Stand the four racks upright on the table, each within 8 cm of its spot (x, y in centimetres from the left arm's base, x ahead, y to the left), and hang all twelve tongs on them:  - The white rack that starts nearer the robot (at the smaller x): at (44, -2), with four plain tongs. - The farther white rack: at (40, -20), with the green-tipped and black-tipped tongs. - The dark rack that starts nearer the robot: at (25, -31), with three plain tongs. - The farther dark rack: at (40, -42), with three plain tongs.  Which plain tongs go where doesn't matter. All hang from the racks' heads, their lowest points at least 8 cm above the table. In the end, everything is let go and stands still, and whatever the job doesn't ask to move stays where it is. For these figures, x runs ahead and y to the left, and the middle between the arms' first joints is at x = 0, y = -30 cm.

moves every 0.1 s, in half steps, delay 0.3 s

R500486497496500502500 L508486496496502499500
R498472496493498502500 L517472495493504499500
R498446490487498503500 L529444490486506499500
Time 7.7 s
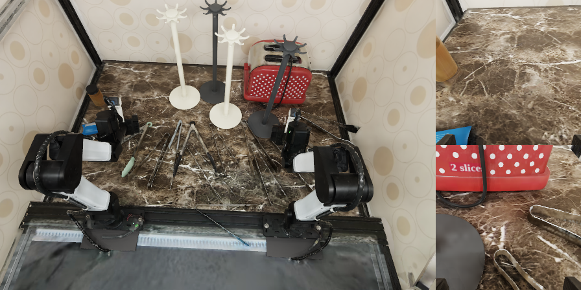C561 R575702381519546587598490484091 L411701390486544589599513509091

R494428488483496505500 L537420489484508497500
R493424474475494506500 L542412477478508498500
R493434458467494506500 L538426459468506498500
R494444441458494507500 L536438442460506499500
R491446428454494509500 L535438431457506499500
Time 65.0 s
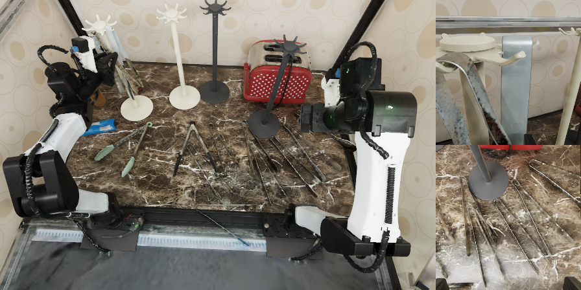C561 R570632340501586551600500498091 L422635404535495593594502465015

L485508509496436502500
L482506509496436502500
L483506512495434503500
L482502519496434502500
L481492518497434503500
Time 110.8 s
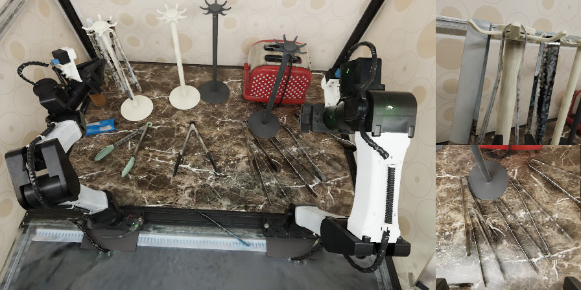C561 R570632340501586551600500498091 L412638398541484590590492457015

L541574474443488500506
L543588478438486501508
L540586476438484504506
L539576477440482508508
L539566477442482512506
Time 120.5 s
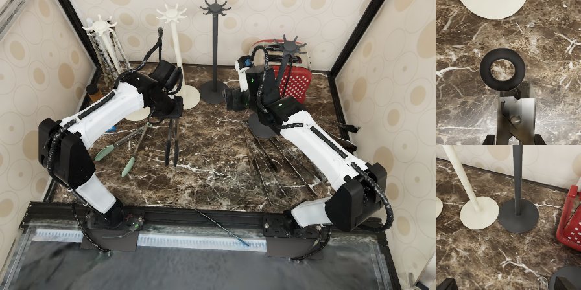C561 R516651382465553578593507537077 L467677375516592536599487489028

R420502561534488515495 L481416526549512483490
R420502558536488516500 L484414526549512483490
R421502557537486514500 L487414526549512483490
R420502554539486516500 L488412524552512483490
R419500553539486516500 L488410524552512483490
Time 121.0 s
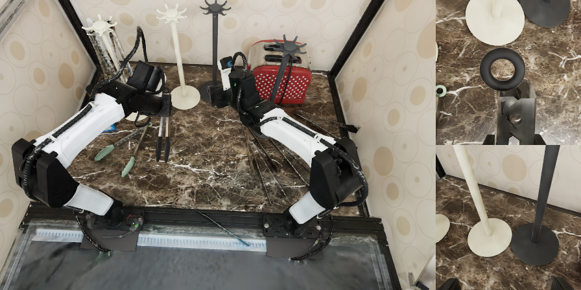C561 R503657393458540582590506543073 L460670376522582552597486481028

R419498553542484518500 L487406523553512481490
R417492552543484519500 L488402521555512483490
R423478551545484521500 L491404521555512483490
R429464543545486524500 L489396517559514484490
R434458537545486524500 L485390516565516483490
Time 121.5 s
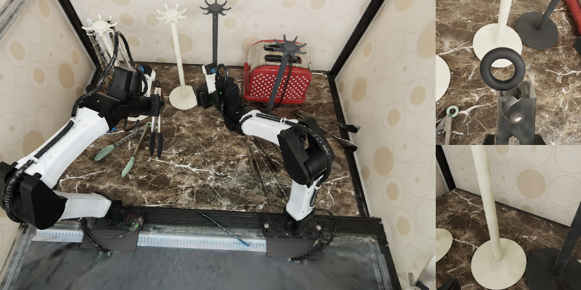C561 R489668404451525583586504550073 L455664377529570566595485474028

R454456522536490519500 L480380512571516482490
R471456510526492513500 L481374508575516483490
R484458500518494509500 L483368505578518486490
R487460500515496507500 L486368502578518486490
R489468501513496506500 L494382501566516489490
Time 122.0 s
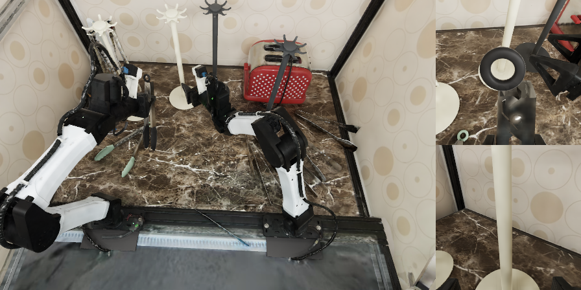C561 R479672412444507583583502556073 L448657378536551578593487466028

R489474501512496504500 L498386496562514491490
R490480500507496503500 L499390492557514492490
R493494499 L496394489555512493490
R496506499 L494398488552510493490
R497510500 L500406487545510495490
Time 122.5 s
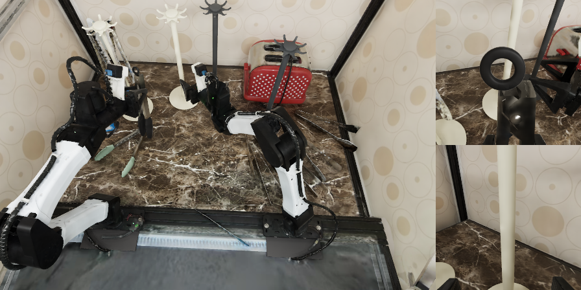C561 R478666412443499582582501557073 L444649378542527586591492458028

R499508502 L500412487542508495490
R500504500 L498414486542508495490
L495416483542508495490
L494416482541506497490
L497418482540506499490
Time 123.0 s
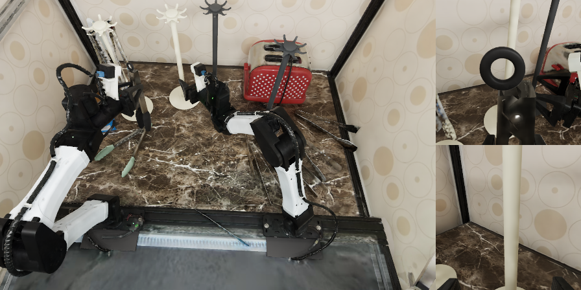C561 R477666412442498581581500558073 L442643378545515588589496455028

L501422483535506498490
L503430484532506498490
L504434485530504498490
L503436487527504499490
L501436486527504499490
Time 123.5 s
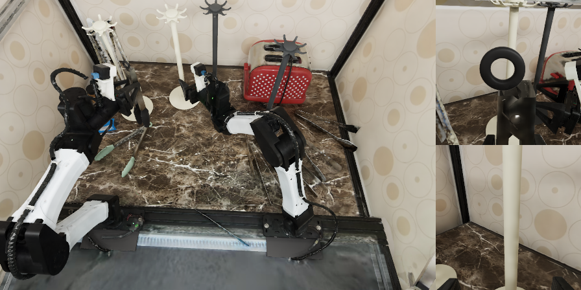C561 R477666412442498581581500558073 L441641378546508588589498454028

L502442488524504499490
L501454493518502499490
L501468496513500500490
L500480500507500501490
L500486500
